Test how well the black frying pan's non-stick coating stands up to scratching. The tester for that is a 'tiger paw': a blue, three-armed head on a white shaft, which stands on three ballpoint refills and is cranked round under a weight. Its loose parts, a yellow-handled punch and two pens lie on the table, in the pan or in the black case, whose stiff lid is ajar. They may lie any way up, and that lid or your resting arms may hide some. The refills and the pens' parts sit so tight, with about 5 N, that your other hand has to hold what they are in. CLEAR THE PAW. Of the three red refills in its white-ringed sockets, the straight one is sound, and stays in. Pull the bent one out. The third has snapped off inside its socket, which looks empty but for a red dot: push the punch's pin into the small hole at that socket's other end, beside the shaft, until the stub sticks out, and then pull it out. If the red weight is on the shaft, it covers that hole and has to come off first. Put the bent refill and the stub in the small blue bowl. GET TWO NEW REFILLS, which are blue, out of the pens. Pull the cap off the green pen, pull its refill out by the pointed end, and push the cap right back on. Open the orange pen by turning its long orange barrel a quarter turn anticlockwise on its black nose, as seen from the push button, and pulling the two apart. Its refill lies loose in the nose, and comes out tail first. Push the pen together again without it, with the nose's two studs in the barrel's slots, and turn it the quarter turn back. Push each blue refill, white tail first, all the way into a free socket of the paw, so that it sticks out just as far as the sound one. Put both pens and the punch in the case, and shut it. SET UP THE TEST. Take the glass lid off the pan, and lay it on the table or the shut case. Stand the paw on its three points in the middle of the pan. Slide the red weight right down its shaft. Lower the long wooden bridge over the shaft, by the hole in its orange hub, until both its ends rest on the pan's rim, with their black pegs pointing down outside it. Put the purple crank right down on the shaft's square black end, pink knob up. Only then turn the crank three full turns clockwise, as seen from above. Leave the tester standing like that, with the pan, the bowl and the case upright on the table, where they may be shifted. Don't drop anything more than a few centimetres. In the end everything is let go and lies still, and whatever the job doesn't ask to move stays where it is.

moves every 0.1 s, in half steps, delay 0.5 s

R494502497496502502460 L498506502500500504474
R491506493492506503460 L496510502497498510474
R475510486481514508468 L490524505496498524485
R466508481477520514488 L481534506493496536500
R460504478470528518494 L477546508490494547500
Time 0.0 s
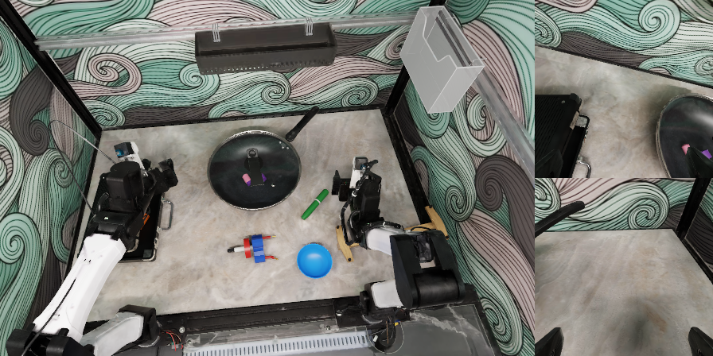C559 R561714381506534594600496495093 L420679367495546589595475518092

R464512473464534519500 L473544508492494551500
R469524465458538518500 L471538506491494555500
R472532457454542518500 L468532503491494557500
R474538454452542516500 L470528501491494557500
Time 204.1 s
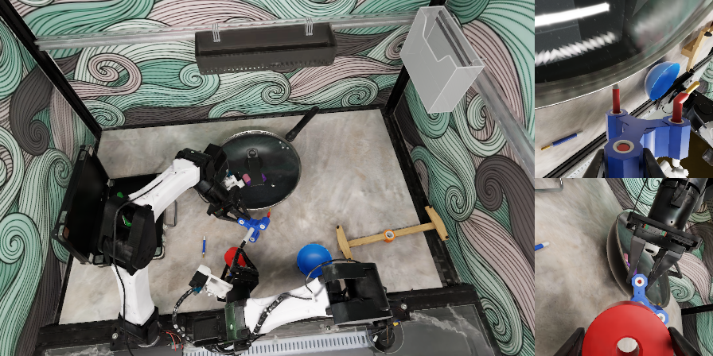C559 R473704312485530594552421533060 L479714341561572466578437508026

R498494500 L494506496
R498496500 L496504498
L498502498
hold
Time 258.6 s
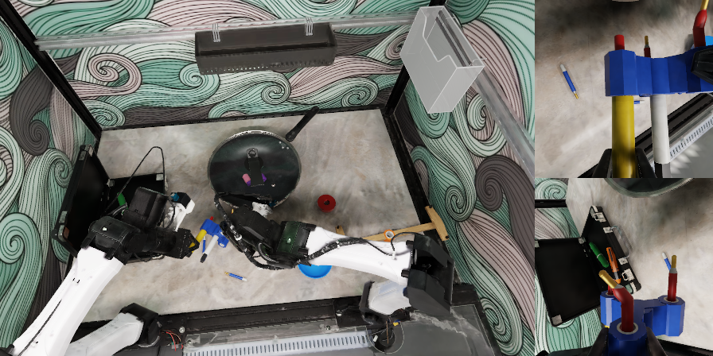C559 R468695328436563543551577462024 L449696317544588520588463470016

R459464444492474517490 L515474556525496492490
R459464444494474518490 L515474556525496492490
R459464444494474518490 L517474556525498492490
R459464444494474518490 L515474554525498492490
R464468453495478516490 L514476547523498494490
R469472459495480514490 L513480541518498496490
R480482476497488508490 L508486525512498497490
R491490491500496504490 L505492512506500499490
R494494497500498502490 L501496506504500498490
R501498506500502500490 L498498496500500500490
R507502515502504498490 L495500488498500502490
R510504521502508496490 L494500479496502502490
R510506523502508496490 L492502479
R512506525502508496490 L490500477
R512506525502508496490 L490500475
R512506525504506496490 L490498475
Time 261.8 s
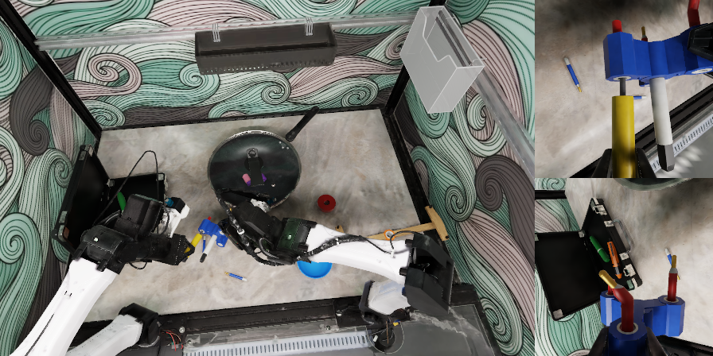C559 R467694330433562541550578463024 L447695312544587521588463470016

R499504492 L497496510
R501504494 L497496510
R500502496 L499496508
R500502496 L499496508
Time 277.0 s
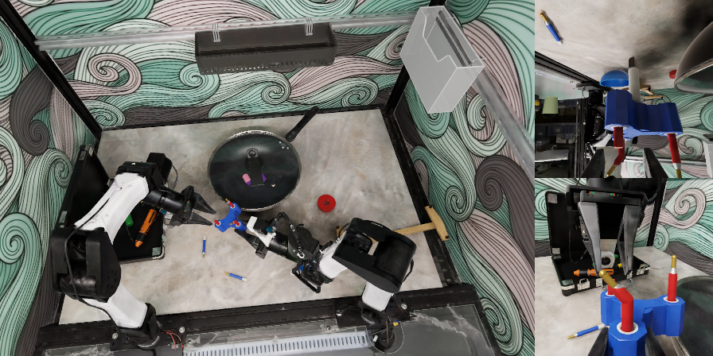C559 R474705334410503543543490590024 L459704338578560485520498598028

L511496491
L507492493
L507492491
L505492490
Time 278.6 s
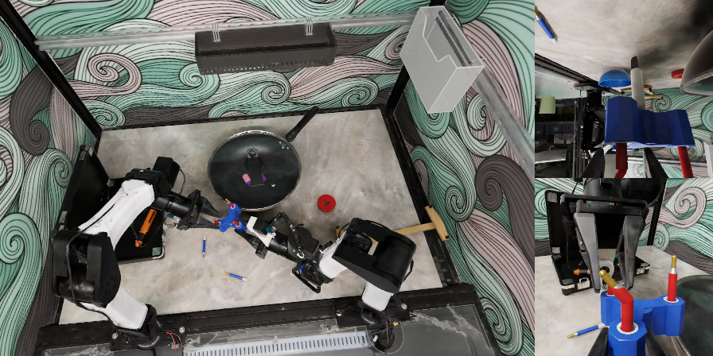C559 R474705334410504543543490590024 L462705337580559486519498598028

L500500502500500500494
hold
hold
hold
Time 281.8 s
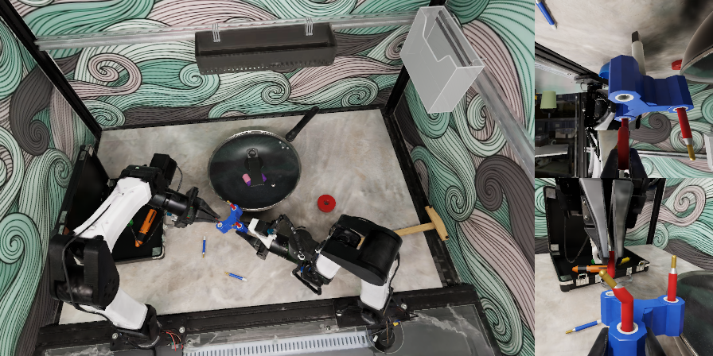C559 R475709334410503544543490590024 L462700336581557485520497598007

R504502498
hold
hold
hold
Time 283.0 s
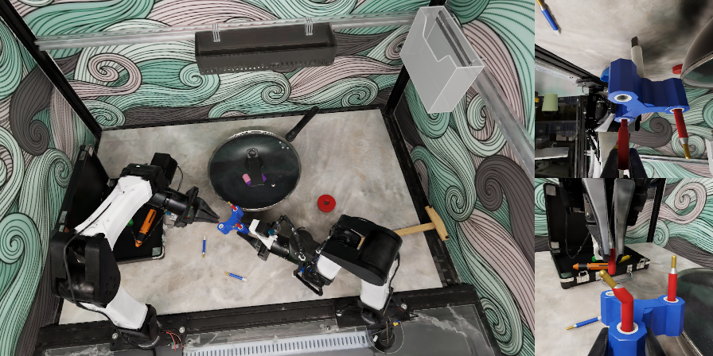C559 R476708333410503544543490590024 L461701337579559485520498598007

R556508503482504470490
R560518505477504466490
R563526511471502465490
R565532520467498465490
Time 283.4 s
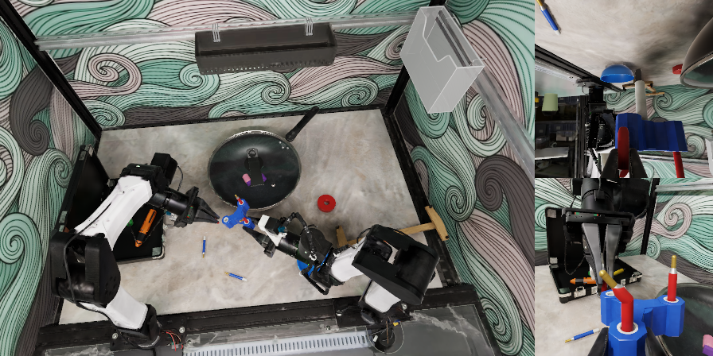C559 R484692333412494547547489587024 L461701337579559485520498598007

R560530525463496467490
R558526529462490471490 L508502499502500500495
R552522529460484474490 L516504495504502502495
R550522530460480476490 L521508494504502504495
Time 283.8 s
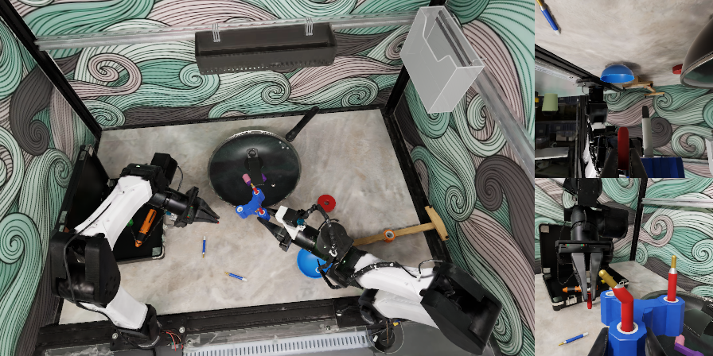C559 R494685334414499551551489585024 L461701337579559485520498598007

R541512532467474481490 L541516485505508512495
R533502535473470484490 L558522479508510519495
R527496534481468486490 L568526476510512521495
R519492532493466489490 L570528480512510523495
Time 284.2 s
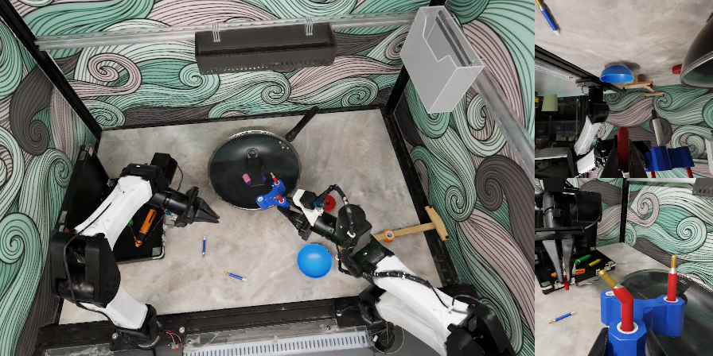C559 R509684344418516554555496584024 L462701337579559485521497598007

R516492527503466490490 L570528484514508525495
R516494529507466491490 L571530486514508525495
R509496515505472492490 L552522498512502519495
R511512515506474495490 L554524505512502519495
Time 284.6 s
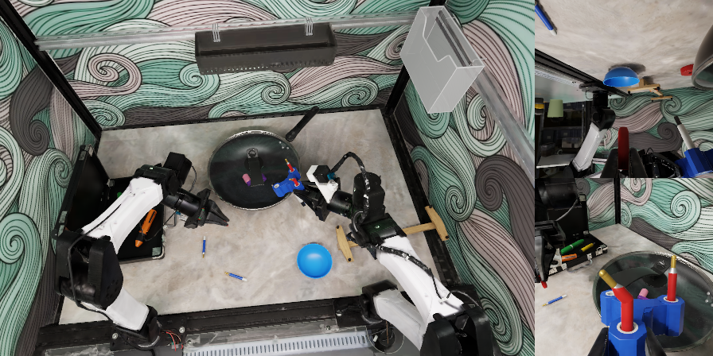C559 R517683355417527548550501587024 L473704333573565479530496595007

R515530515507474493490 L560524503514504521495
R522544526507474493490 L574528498516508523495
R516534519504480494490 L560522497514506519495
R513536511504480496490 L556522499514504519495
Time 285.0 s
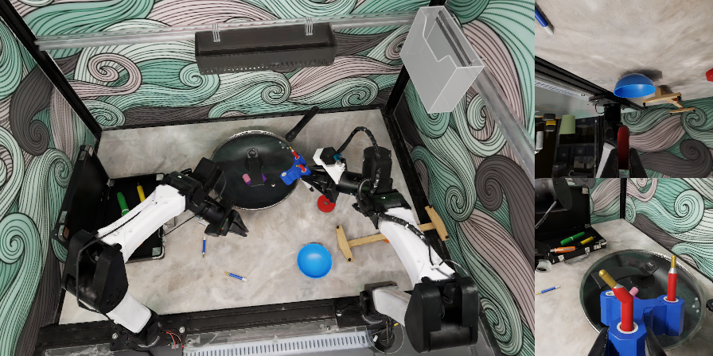C559 R521681363414529542542493591024 L484707327564573477539496592007

R513540507502480498490 L558524499514504521495
R519552516500480498490 L572526498516508523495
R515544509496484500490 L555524493510506519495
R506530499496486502490 L549526490510506521495
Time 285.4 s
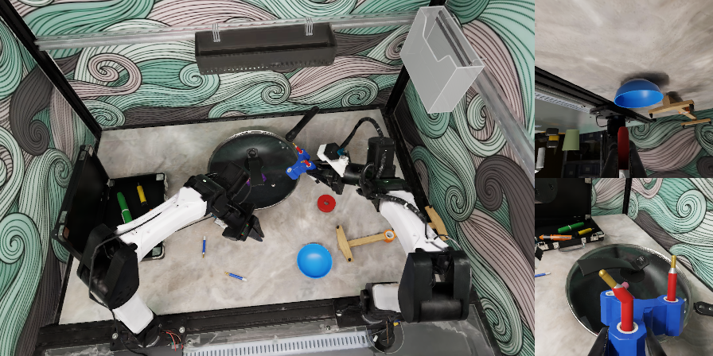C559 R525687369413531538536488592024 L495710325555580476545495589007

R499516492496486504490 L549526488510506525495
R499514494494486503490 L565528490514508527495
R499514494490488505490 L549526488510508523495
R497510490487490507490 L537526485510506523495
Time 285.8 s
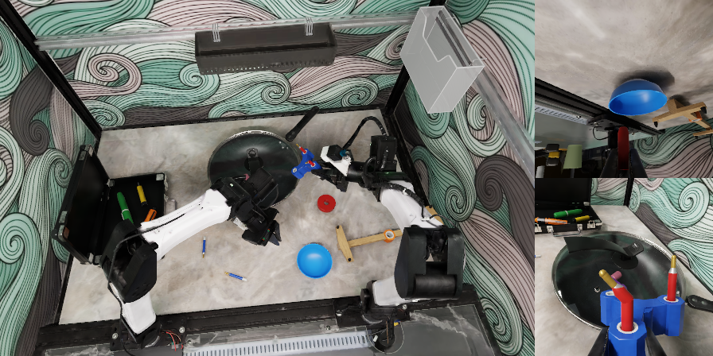C559 R529695373413534536532482593024 L506713323547585478552493585007

R493504485487490509490 L527524490508504523495
R491500485487490509490 L530522497510504521495
R491500485487490509490 L527522494508504519495
R493502485487492509490 L519522490506504519495
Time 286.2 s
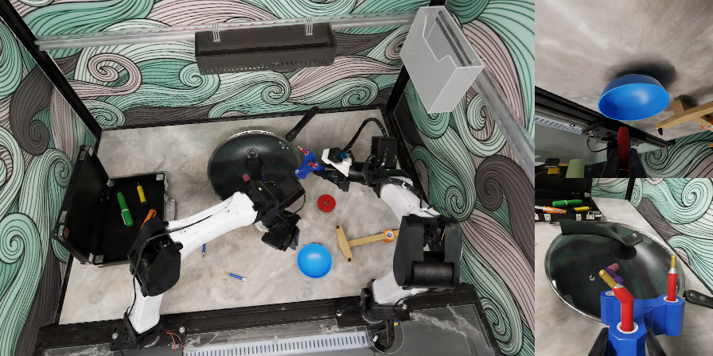C559 R530698374413535535529479593024 L518716320538590480558494581007

R493502485487492507490 L511518493505502516495
R495504486488496505490 L506516497505500514495
R497502490492496503490 L504516498505500514494
R499502492494498501490 L504516496505500514494
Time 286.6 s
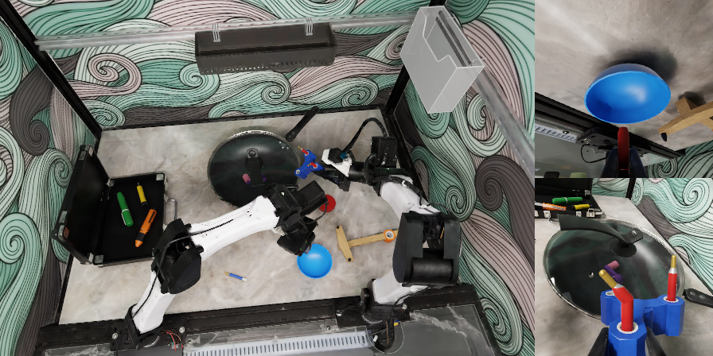C559 R530698374413535534528478594024 L524718319531593481561495579007

L506516497505502512494
L504516494503502512494
L500514498503500510494
L496512500503500510494
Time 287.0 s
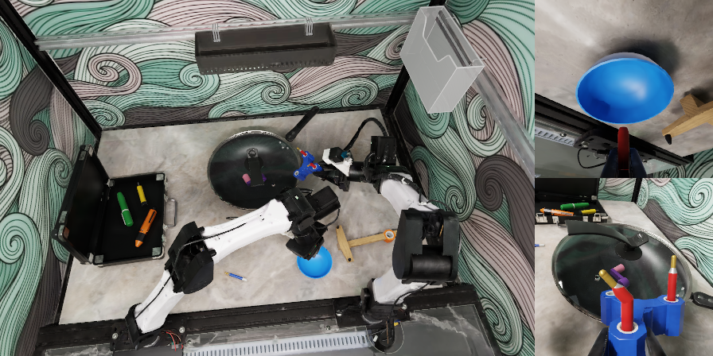C559 R529698373411533530526484595024 L528720318527595482563497578007

L490512501503498508494
L492510501503498508494
L494512501503498506494
L494512501501500506494
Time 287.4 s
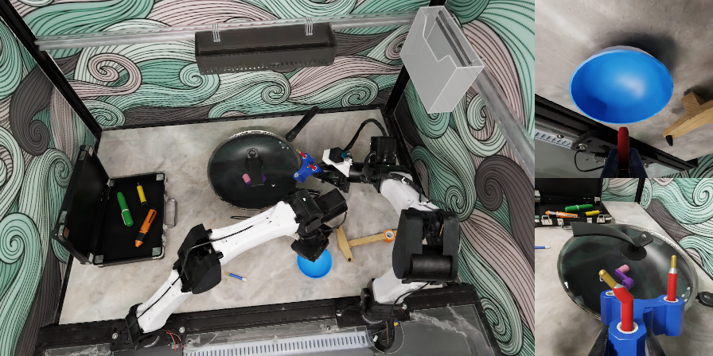C559 R529698372410534529525485596024 L530720317524595483564498577007

L494510499
L496508500
L498504500
hold
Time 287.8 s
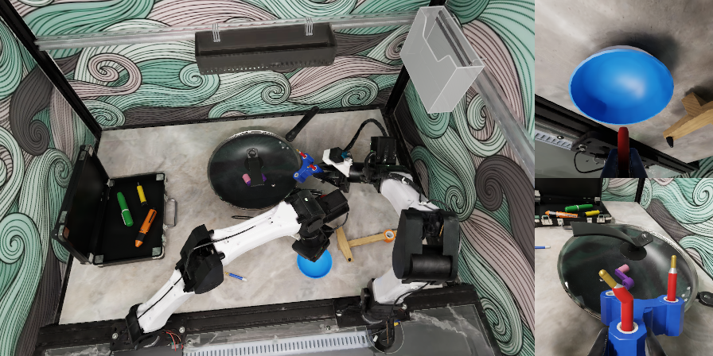C559 R529698372410534529525485596024 L530721317523596483564498577007

hold
hold
hold
L502508500
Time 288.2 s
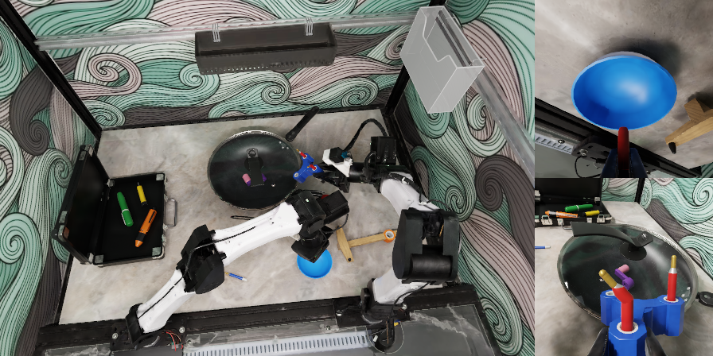C559 R529698372410534529525485596024 L529722317521596484564499577007

L504518500
L506536499
L508550497
L508556497
L510546499
L512538501
L510530503
L510528503
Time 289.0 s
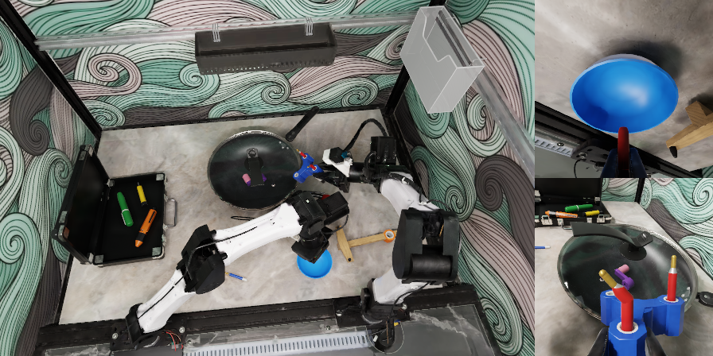C559 R529698372410533529525485596024 L529726316520597483564500576007

L506528501
L504530500
L502528498
L504524500500498500514
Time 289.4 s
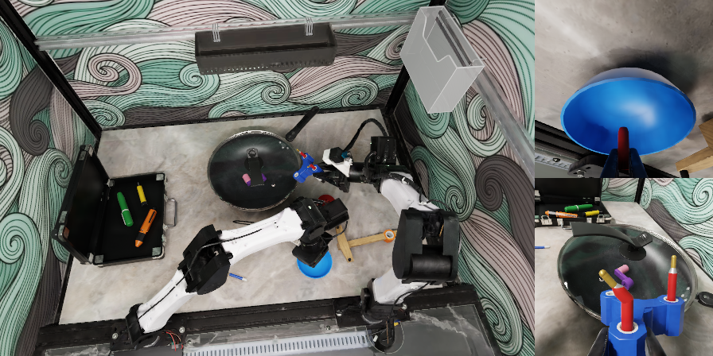C559 R529698372410533529525485596024 L530731316520596483565500576007

L504520500500498500514
L502516500500498500511
L500510500
L500508500
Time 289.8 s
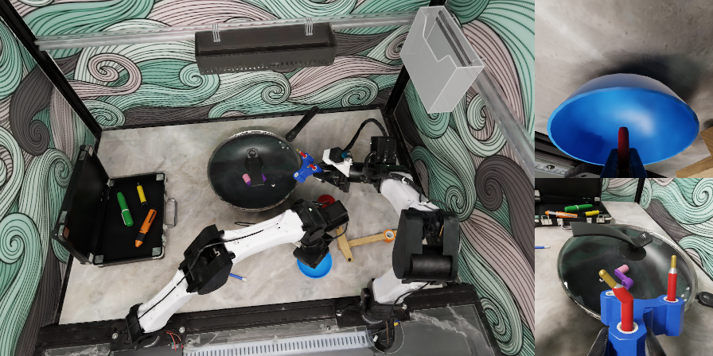C559 R529698372410533529525485596024 L531734316520596483565499576008

L500508500
L498510500
L498508500
L498504500
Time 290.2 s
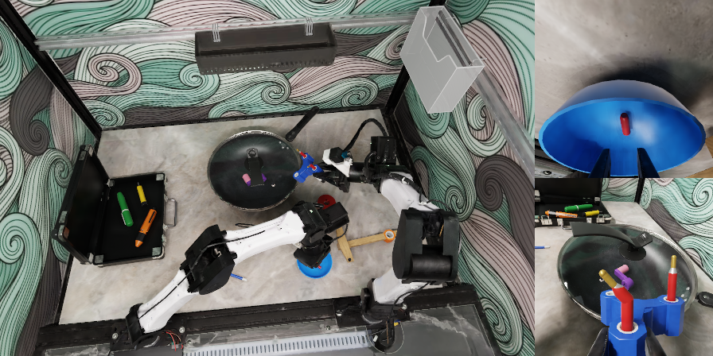C559 R529698372410533529525485596024 L531735316521596483564499577019

hold
hold
hold
hold
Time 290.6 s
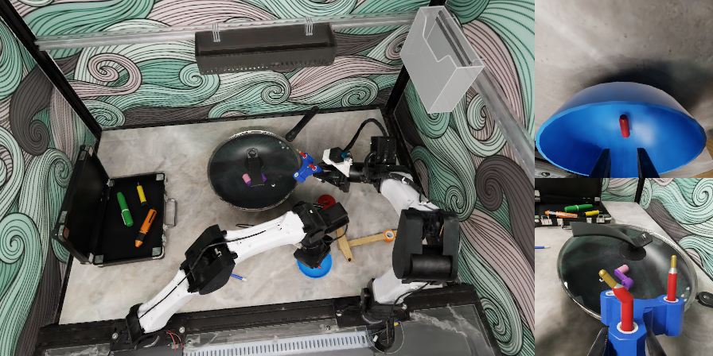C559 R529698372410533529525485596024 L531736316520597483564500577019

hold
L500486500
L500474500
L494444501502502498509
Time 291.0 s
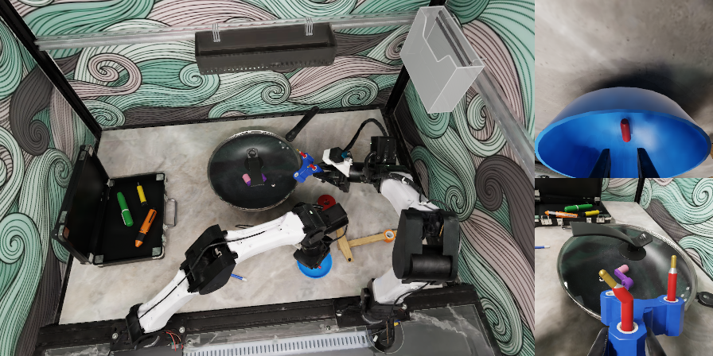C559 R529698372410534529525485596024 L531736316520596483564500577019

L488416503502504496509
L488418505504504494506
L469408509507512491500
L454400516509520485500
L444400519512522483500
L434404524512526481500
L432414524512528481500
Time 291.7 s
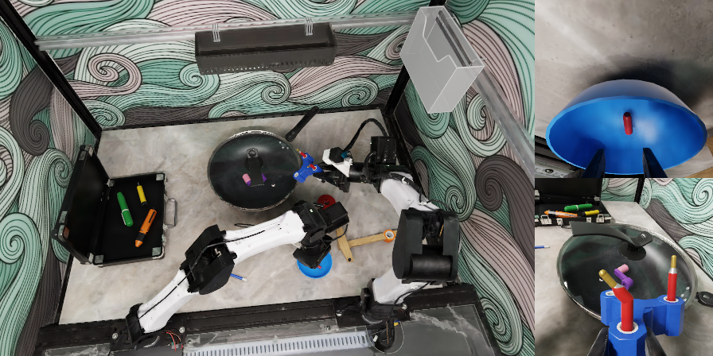C559 R529698372410534529525485596024 L530733316519597483564501577028

L432420524514532479500
L458436517512526481500
R498502498 L461434515512528479500
R496502496 L457432514510530477500
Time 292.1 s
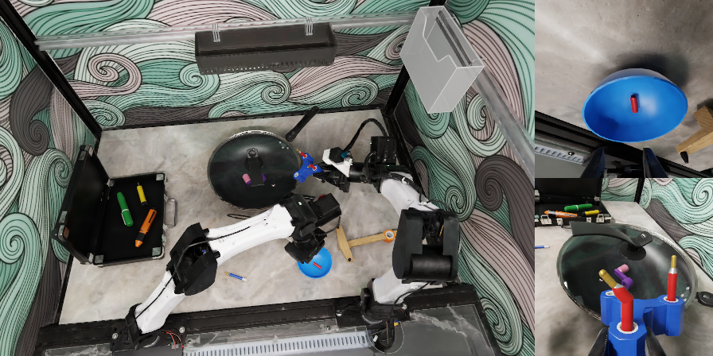C559 R529698372410534529525485596024 L522721318523596485570494572028

R497502494502498502490 L442426517510534477500
R497502494 L456434516510526479500
R486506473502492504490 L455432514512528479500
R476510454503486508490 L447434506510530481500
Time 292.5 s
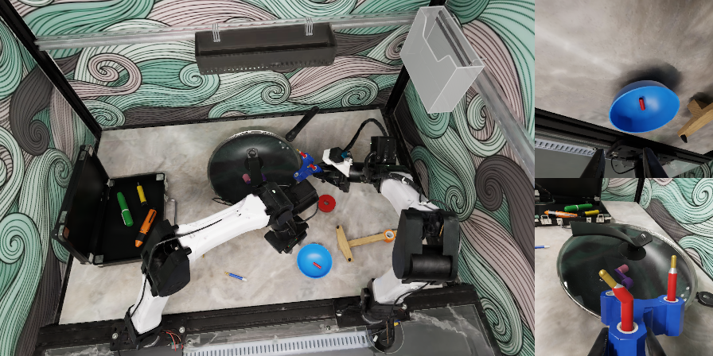C559 R529698372410534529525485596024 L513714322526596488576487564028

R467512435505482510490 L437428507510534481500
R473502441505484510490 L451438506508526483500
R462490430513478513490 L451438504510526483500
R455486420517472515490 L452442500510528483500
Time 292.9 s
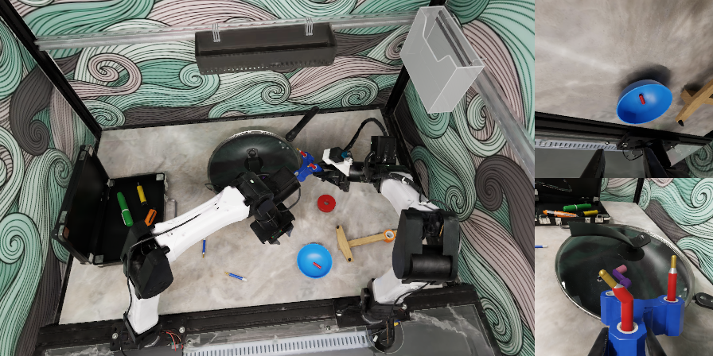C559 R529698373410533530525483595024 L504706326532594489582478553028

R446494401517466517490 L446438501510532483500
R455492418513472517490 L454442500508526483500
R451492421515472517490 L466450497507522485500
R445494421517472517490 L478452494507520485500
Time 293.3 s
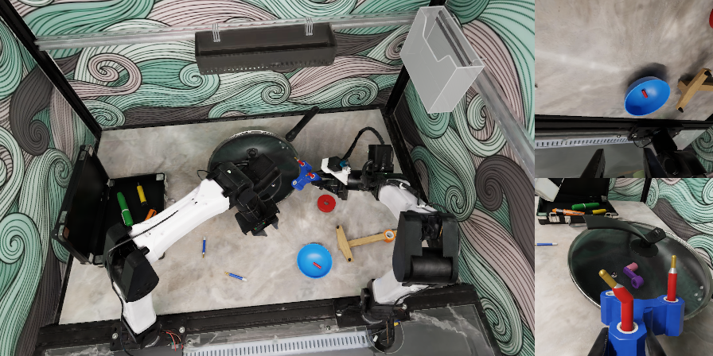C559 R527701366408531525521482596024 L496699329537592489585471543028

R435498412516468519490 L480452494507518485500
R450492431513474517490 L486454495507514487500
R449490443513476517490 L492458497507510487500
R440490449515476517490 L500460496507508489500
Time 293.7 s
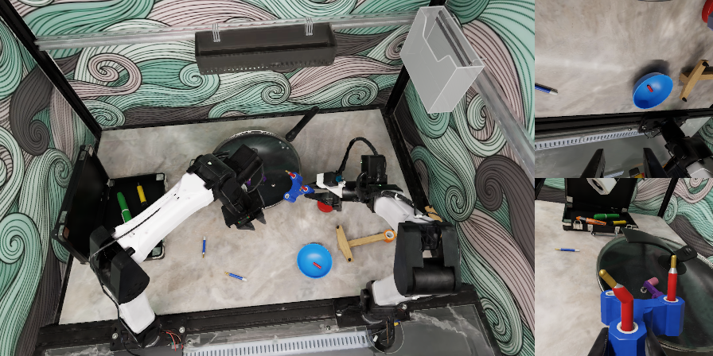C559 R520703355405525516510477597024 L488695330539591487588468535028

R425500435515472517490 L502460496507506487500
R442500449509478515490 L502460498507504489500
R444500455511480515490 L502460498507504489500
R443498457513482515490 L502464500507504489500
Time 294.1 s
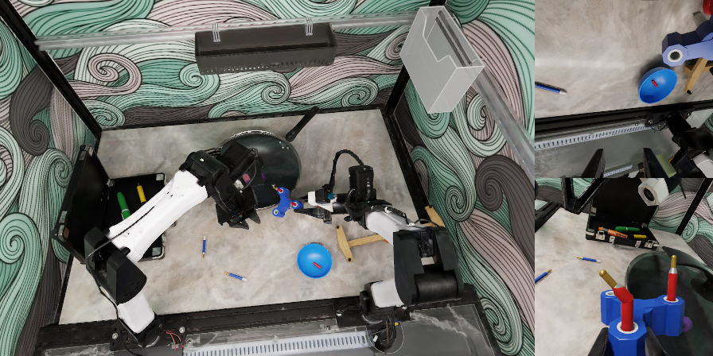C559 R512704346402519506500471596024 L486694330539591485589467531028

R438502453513480513490 L502478500505502492500
R449502458509486511490 L500494500
R460496470511492511490 L502502500
R468498477509496509490 L502504500
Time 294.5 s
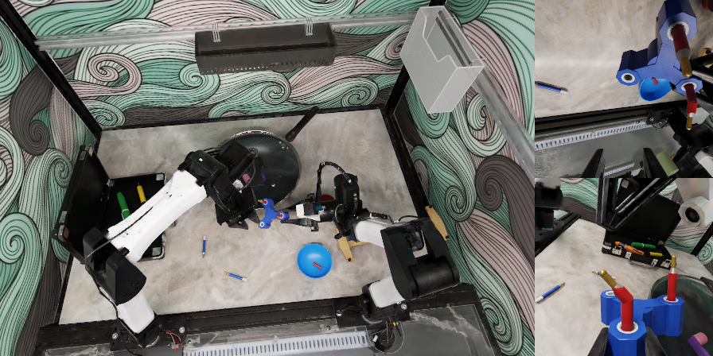C559 R503706340401513496492468594024 L486692330541590486589464529028

R476502480505498506490 L502504500
R485500485 L504510500
R495498492 L506514501
R499502494 L508520499
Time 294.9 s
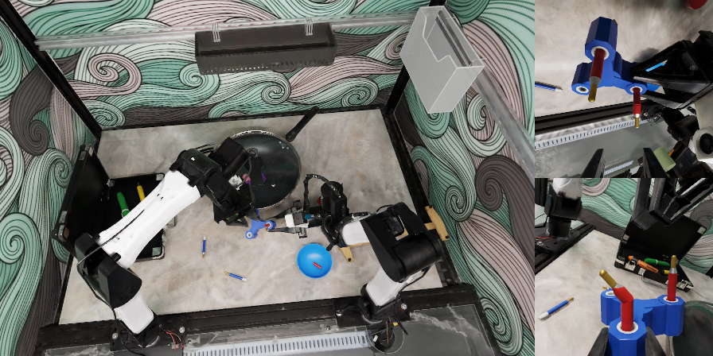C559 R494707333402508484483463591024 L486689329544589488588460527028

R499504494 L510526499
R499506492 L510530497
R499508492 L510526499
R501508494 L512526497
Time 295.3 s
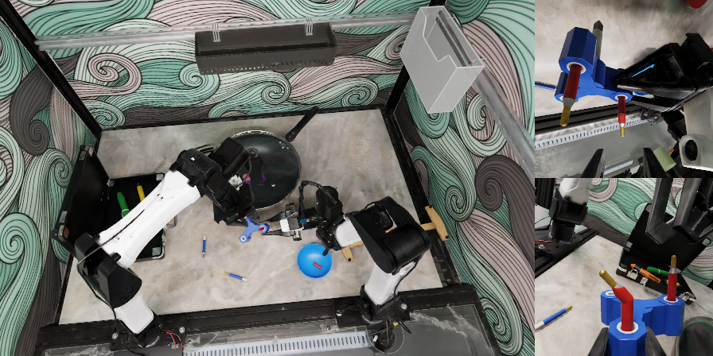C559 R491706332402505482481459589024 L486689329544589488588460527028

R500504498 L512526497
L508524497
L506518499
L504514500
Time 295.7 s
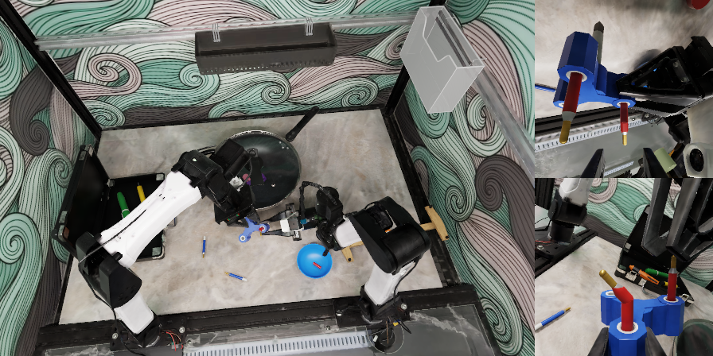C559 R490707331402505482482459590024 L487691329544589487588461527028

L502514498
L502514498
L502514498
L502510498
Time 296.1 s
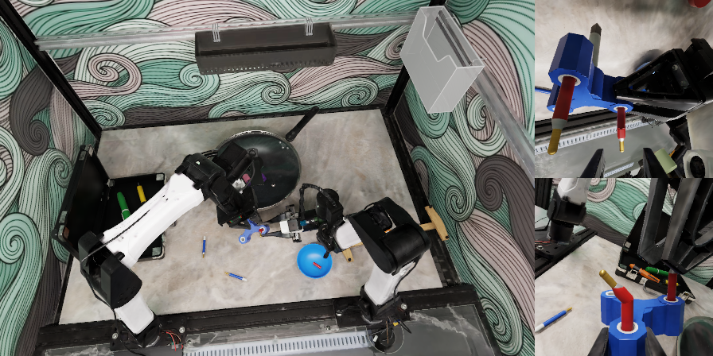C559 R490707331402505483483460590024 L488693329544589487588460527028

L500508500
L500506500
L498504500
hold
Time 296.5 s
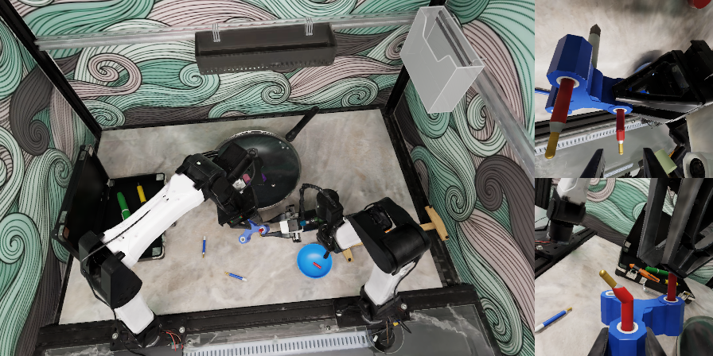C559 R490707331402505483483460590024 L488693329544589487588461527028

hold
hold
L502506500
L506512499
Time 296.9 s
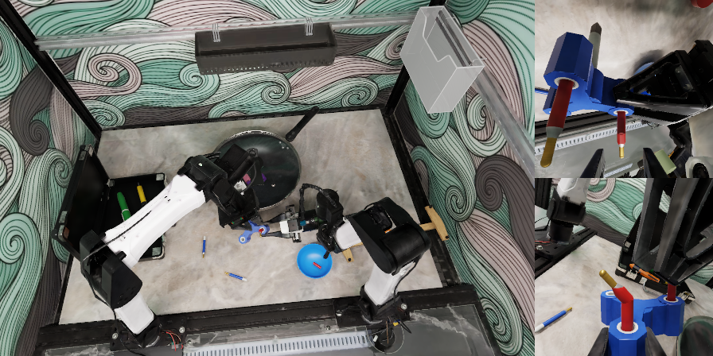C559 R490707331402505483483460590024 L489694329544589487588461528028

L510520495
L512522495500500498500
L512520497
L512516501
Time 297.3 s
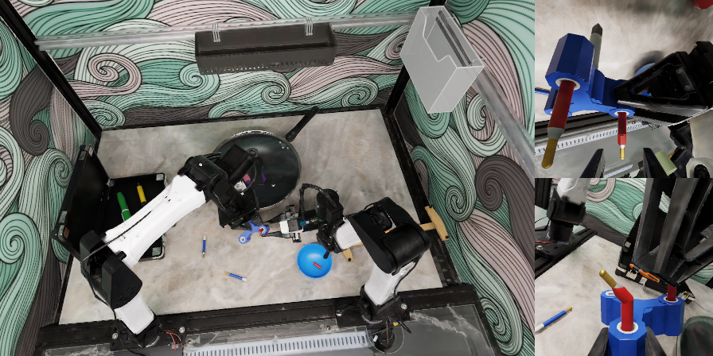C559 R490707331402505483483460590024 L488694329543589487588461528028

L512510501503500494500
L512510501503500494500
L512510499
L512504499
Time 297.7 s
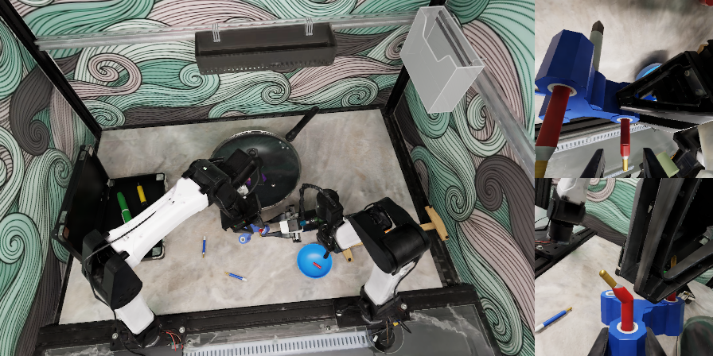C559 R490707331402505483483460590024 L490699328543589486588462528028

L510498501
L506494501
L504494502
L502494500
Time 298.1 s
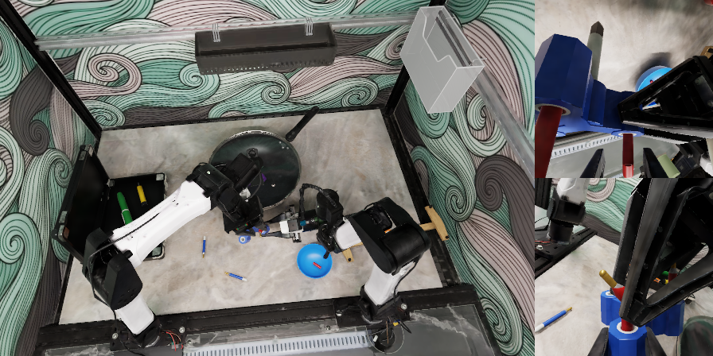C559 R490707331401506484483460590024 L491702328543589487588462528028

L502494500
L502494500
L502494500
L502494500
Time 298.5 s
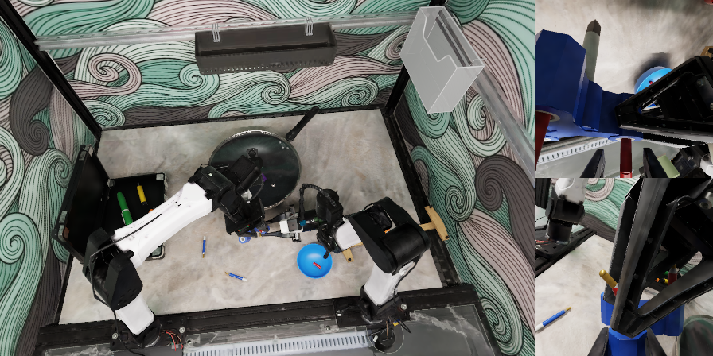C559 R490707331401506484483460590024 L492702328544589487588461528028

L500496498
hold
hold
hold
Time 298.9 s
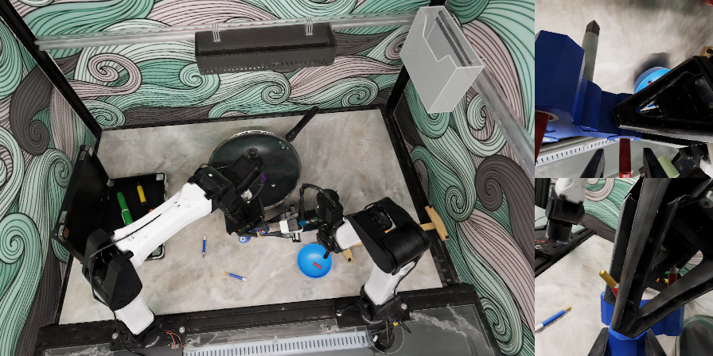C559 R490707331401506484483460590024 L492702328544589488587460528028

L500500498498500500472
L500500498498500500472
L500500500500500500489
L502500500500500500494
L502500500500500500494
